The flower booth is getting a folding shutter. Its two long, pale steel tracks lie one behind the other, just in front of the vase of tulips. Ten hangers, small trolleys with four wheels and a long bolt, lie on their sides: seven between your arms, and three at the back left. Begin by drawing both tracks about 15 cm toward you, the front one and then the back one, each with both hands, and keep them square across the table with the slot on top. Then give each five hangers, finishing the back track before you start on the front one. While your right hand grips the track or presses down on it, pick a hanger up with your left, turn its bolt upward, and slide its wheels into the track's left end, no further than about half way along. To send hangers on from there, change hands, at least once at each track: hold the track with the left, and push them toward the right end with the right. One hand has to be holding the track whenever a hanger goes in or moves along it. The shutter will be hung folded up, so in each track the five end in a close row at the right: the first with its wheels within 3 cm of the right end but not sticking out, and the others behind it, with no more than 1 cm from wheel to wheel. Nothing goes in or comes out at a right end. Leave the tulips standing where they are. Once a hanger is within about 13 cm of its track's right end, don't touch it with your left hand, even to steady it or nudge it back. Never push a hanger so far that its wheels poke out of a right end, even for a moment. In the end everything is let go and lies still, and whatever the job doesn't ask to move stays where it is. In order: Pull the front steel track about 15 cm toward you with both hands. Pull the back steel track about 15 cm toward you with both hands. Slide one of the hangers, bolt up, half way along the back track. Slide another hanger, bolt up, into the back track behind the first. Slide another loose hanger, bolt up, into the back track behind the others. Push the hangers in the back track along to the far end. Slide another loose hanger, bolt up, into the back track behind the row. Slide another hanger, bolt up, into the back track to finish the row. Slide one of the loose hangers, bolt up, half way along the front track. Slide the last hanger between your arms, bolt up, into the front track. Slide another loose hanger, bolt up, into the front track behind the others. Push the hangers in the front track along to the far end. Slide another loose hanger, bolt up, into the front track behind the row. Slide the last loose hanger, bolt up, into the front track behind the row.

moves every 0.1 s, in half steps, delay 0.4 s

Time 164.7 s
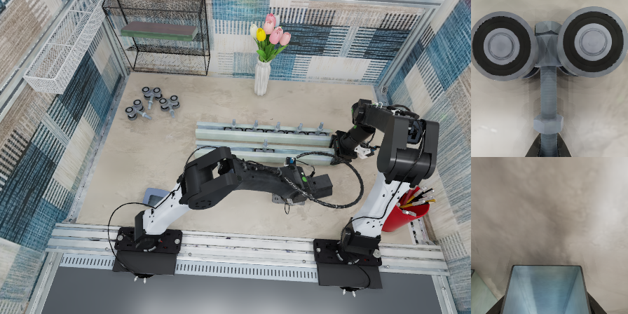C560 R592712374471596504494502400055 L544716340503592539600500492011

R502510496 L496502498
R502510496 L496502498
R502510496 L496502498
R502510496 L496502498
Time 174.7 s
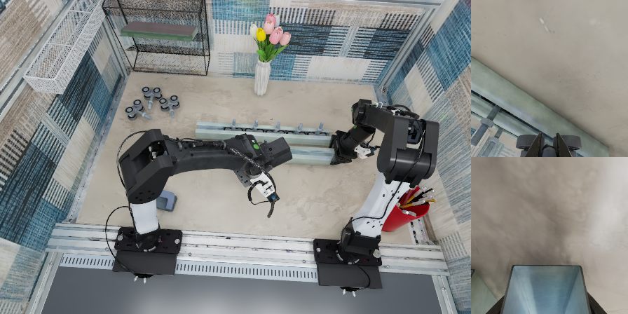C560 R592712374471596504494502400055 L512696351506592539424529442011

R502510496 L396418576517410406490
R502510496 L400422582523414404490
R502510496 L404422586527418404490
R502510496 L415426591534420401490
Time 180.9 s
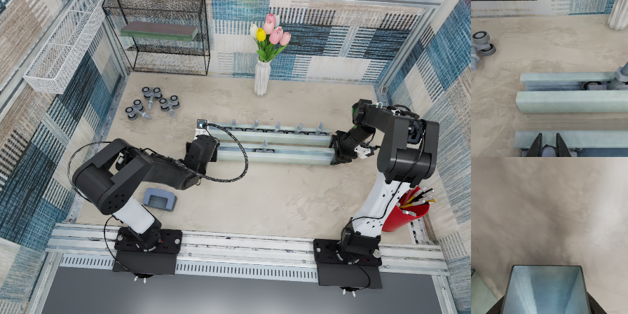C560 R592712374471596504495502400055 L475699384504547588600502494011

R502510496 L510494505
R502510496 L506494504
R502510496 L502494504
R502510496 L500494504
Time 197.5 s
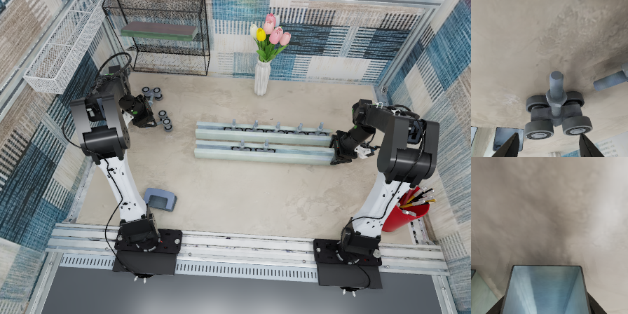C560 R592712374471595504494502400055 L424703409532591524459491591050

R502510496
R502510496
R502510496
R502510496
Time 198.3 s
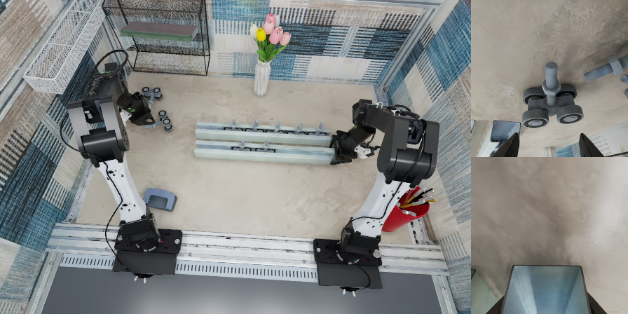C560 R592712374471595504494502400055 L423699409531591527456489589050

R502510496 L482528505504502502493
R502510496 L474550506504502502485
R502510496 L470570502502502500489
R502510496 L476584504500502500492
R502510496 L482590505
R502510496 L494578504
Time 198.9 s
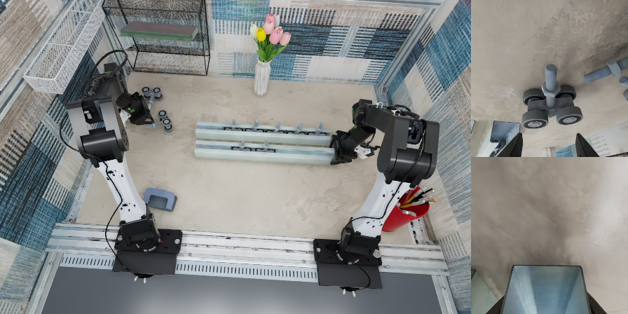C560 R592712374471595504494502400055 L423699408531591527456489589044

R502510496 L500562502498504498500
R502510496 L500542502
R502510496 L500532500
R502510496 L502528500
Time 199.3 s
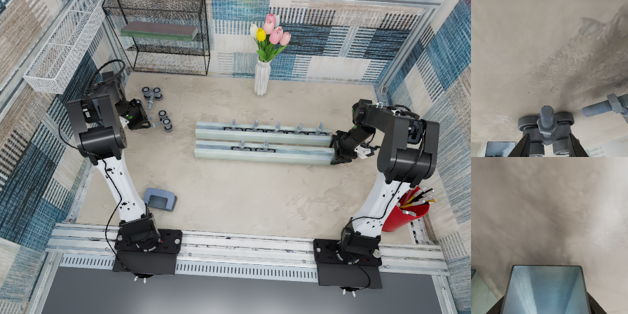C560 R592712374471595504494502400055 L418708408530591528454488588032

R502510496 L502526498
R502510496 L502526498
R502510496 L502528498
R502510496 L502526496
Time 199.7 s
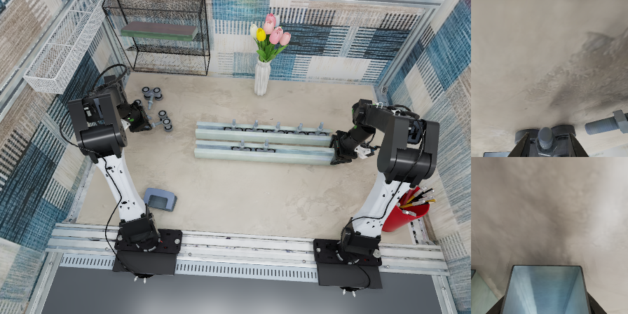C560 R592712374471595504494502400055 L418712409530591528454488588032

R502510496 L504518496
R502510496 L502506498
R502510496
R502510496
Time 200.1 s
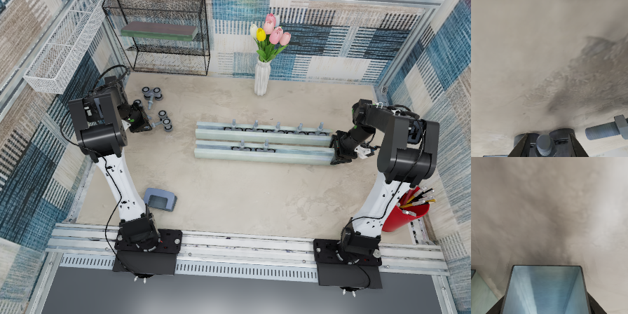C560 R592712374471595504494502400055 L418714409530591528455488589032

R502510496
R502510496
R502510496 L502498500500500500469
R502510496 L500498500500500500469
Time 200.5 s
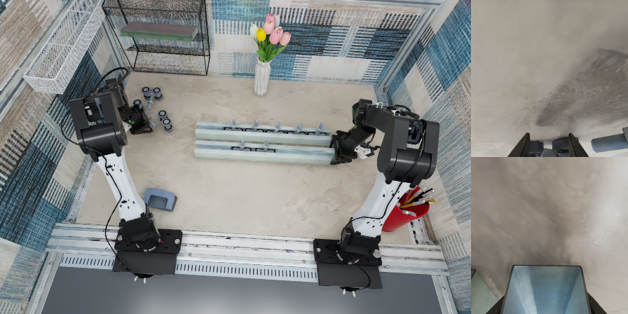C560 R592712374471595504494502400055 L418715409531591527456489589032

R502510496 L500498500500500500489
R502510496 L500498500500500500490
R502510496 L500498500500500500490
R502510496 L500498500500500500490
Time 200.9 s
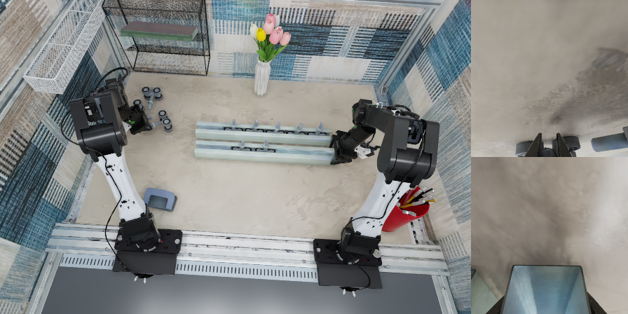C560 R592712374471595504494502400055 L418715409531591527456489589012

R502510496 L502476498500502502490
R502510496 L504454494
R502510496 L513422487513520511490
R502510496 L521390482525538518490
R502510496 L537360483551568534490
R502510496 L546344492572590545490
R502510496 L560350493584604554490
R502510496 L562364499589610559490
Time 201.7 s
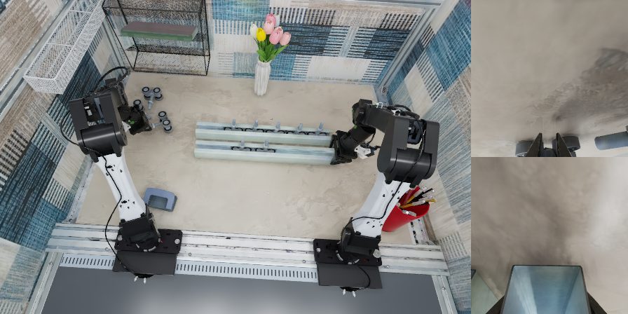C560 R592712374471595504494502400055 L418714407530592525459489591011

R502510496 L558384503592608567490
R502510496 L555392508594606571490
R502510496 L555402514598602577490
R502510496 L554406518602598578490
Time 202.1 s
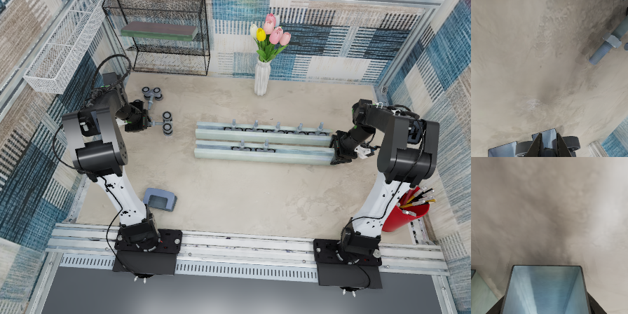C560 R592712374471595504494502400055 L423699400526590534494466594011

R502510496 L554416520607592584490
R502510496 L552420524611588586490
R502510496 L552428524613582587490
R502510496 L550428528615576585490
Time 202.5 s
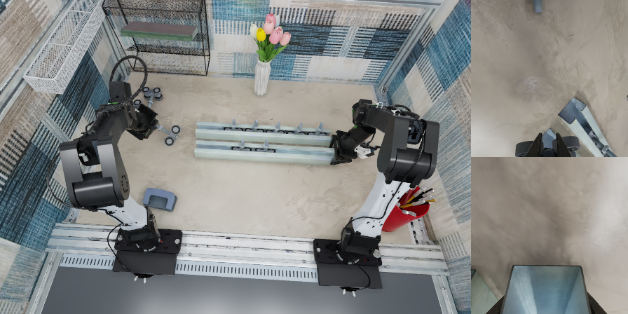C560 R592712374471595504494502400055 L434690392525582552558445560011

R502510496 L547426532612564577490
R502510496 L543420535610554572490
R502510496 L531418538590538551490
R502510496 L522434528567524533490
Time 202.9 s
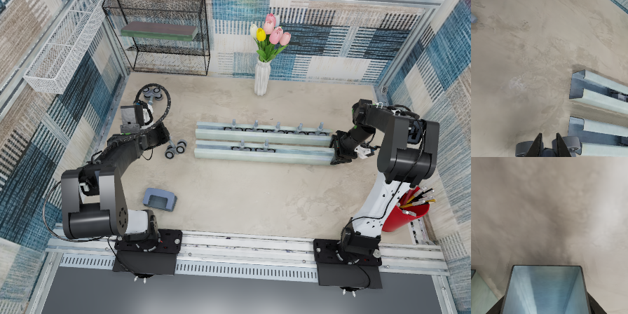C560 R592712374471595504494502400055 L443694385527570566591459506011

R502510496 L510434529550512518490
R502510496 L506432532541506511490
R502510496 L505432534537502505490
R502510496 L505432534534502503490
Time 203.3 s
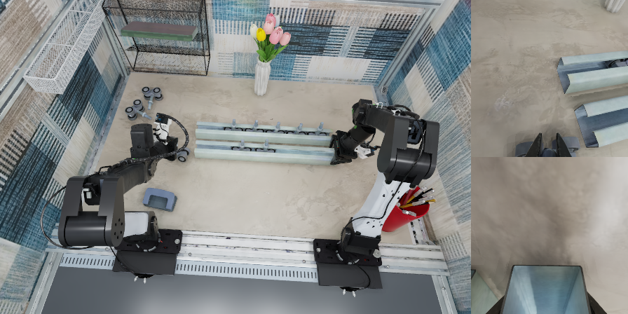C560 R592712374471595504494502400055 L449698382530556577595489470011

R502510496 L505432534534502503490
R502510496 L505432534534502501490
R502510496 L504432532532500501490
R502510496 L502438530530500500490
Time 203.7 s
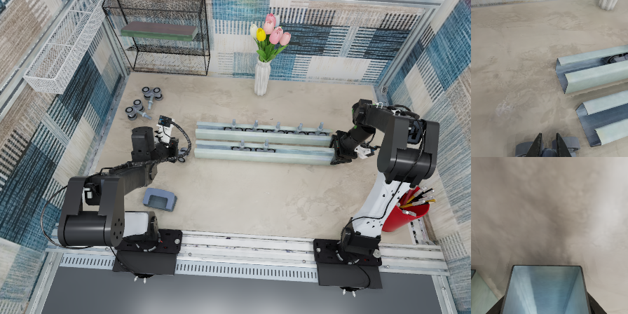C560 R592712374471595504494502400055 L450698382531554579594495467011

R502510496 L502444526526500500490
R502510496 L500450522522500500490
R502510496 L499460516518500501490
R502510496 L499470512514500499490
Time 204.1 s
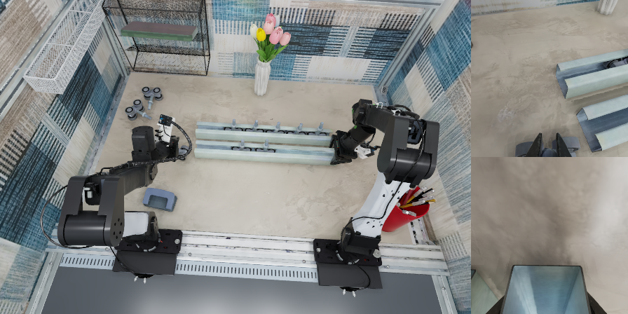C560 R592712374471595504494502400055 L450697383531551580594498466011

R502510496 L499480510508500499490
R502510496 L498490506
R502510496 L500496502
R502510496
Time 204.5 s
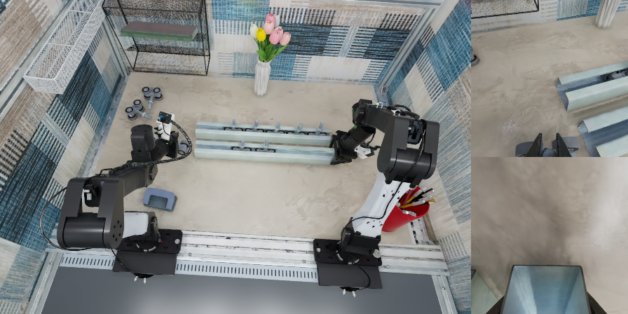C560 R592712374471595504494502400055 L450692385531545584594501466011

R502510496 L500496502
R502510496
R502510496
R502510496
R502510496 L500504498
R502510496 L500506498
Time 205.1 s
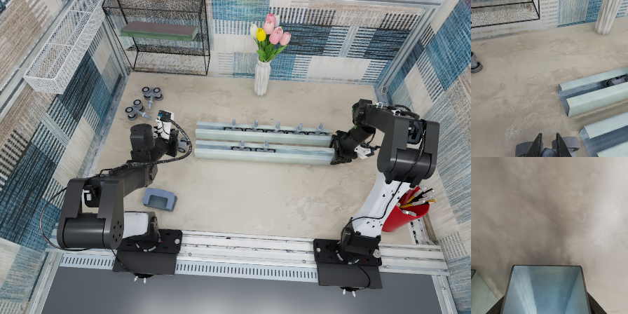C560 R592712374471595504494502400055 L450690386531542585594502466011

R502510496 L502506498
R502510496 L504510500502500498490
R502510496 L504514504504500498490
R502510496 L504526504506500496490
R502510496 L506538500504500496490
R502510496 L508548493502498494490
R502510496 L507548491502498494490
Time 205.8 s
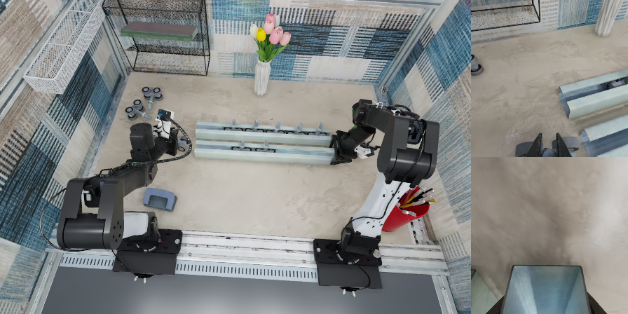C560 R592712374471595504494502400055 L450689387531541586594502466011

R502510496 L513538493502498496490
R502510496 L517530493502496496490
R502510496 L525516492502494498490
R502510496 L527512490500494498490
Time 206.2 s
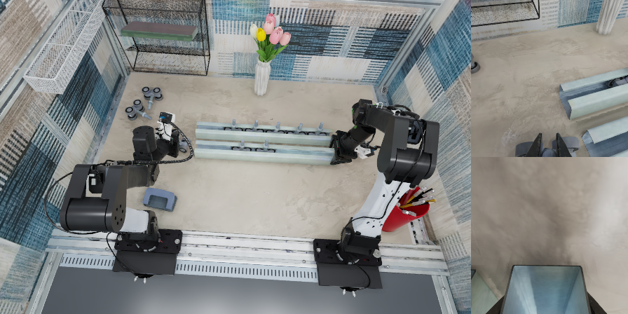C560 R592712374471595504494502400055 L451695387531540586594501465011

R502510496 L525514492500492498490
R502510496 L521516492498490498490
R502510496 L516516501498490498490
R502510496 L507512508498488498490
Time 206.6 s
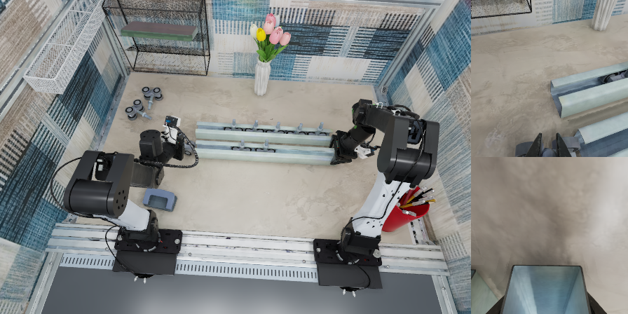C560 R592712374471595504494502400055 L455698387533540586593500464011

R502510496 L497512510498478498490
R502510496 L495508508500468498490
R502510496 L498508504500460498490
R502510496 L498508500500456498490
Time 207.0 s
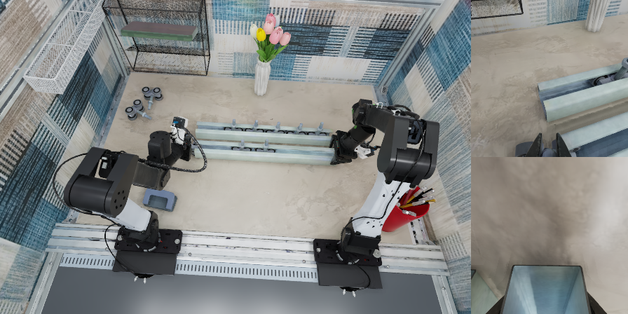C560 R592712374471595504494502400055 L461698387533540586593500464011

R502510496 L506508498500464498490
R502510496 L510508497500470498490
R502510496 L510510499498476500490
R502510496 L514512499498482502490
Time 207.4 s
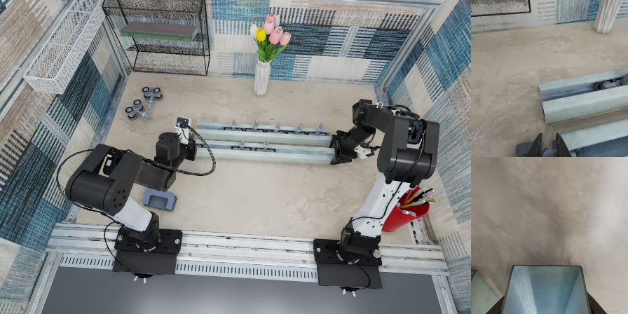C560 R592712374470595504493502400055 L463699387524540589597501474011

R502510496 L522510496498488502490
R502510496 L528506494498490502490
R502510496 L529502492498494502490
R502510496 L527500492498496500490
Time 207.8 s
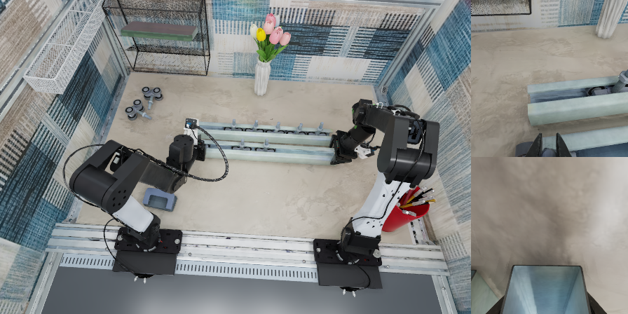C560 R592712374470595504493502400055 L470698387518539590598500481011

R502510496 L514500495
R502510496 L510500497
R502510496 L508500497
R502510496 L508500497
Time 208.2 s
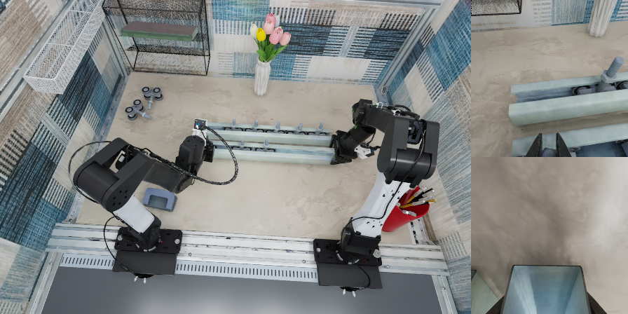C560 R592712374470595504493503400055 L476698386517540590598501481011

R502510496 L508500497
R502510496 L510500497
R502510496 L508500497
R502510496 L506500500
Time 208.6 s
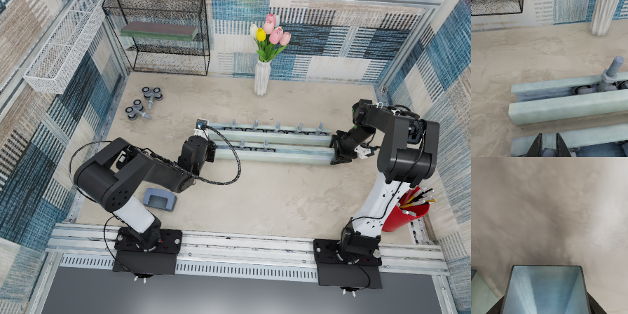C560 R592712374470595504493503400055 L476698385515541590598503482011

R502510496
R502510496
R502510496
R502510496
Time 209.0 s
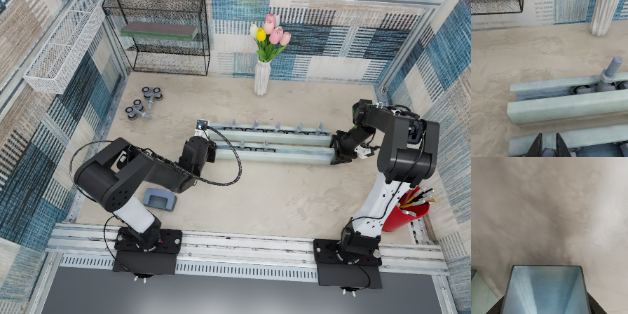C560 R592712374470595504494503400055 L477698385515541590598502483011

R502510496
R502510496
R502510496 L512498501
R502510496 L528496500502500498490
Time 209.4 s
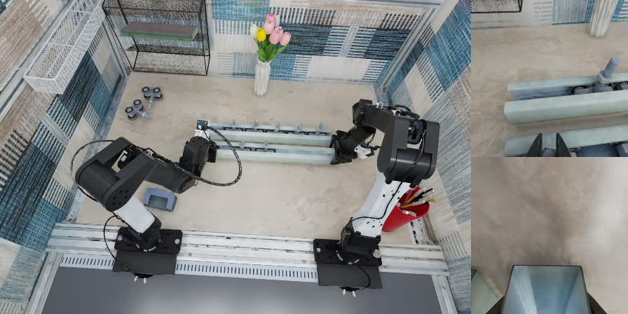C560 R592712374470595504494503400055 L477698385516540590598500483011

R502510496 L544494499
R502510496 L548494500
R502510496 L534496501
R502510496 L520498502
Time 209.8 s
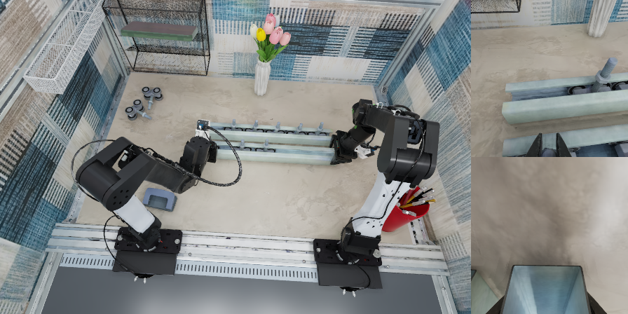C560 R592712374470595504494503400055 L479698385517540590598500482011

R502510496 L502500502500492502490
R502510496 L494500502500492504490
R502510496 L492500503500494504490
R502510496 L492500503498494504490
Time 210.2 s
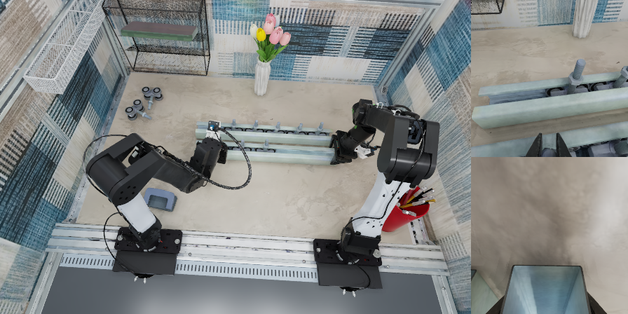C560 R592712374470595504494503400055 L487698384520540589598499479011

R502510496 L492500503498494504490
R502510496 L492500503498494504490
R502510496 L492502503
R502510496 L492502501
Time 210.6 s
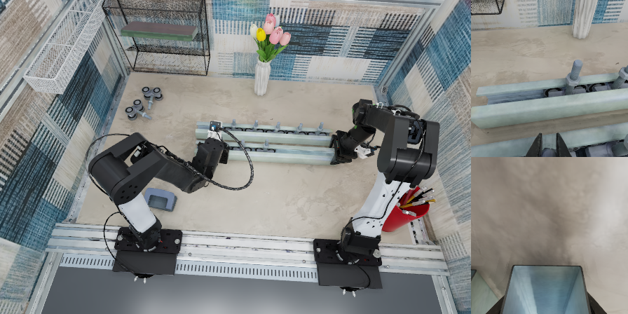C560 R592712374470595504494503400055 L488698384519540590598499480011

R502510496 L492500501
R502510496 L492500501
R502510496 L492500501
R502510496 L492500501
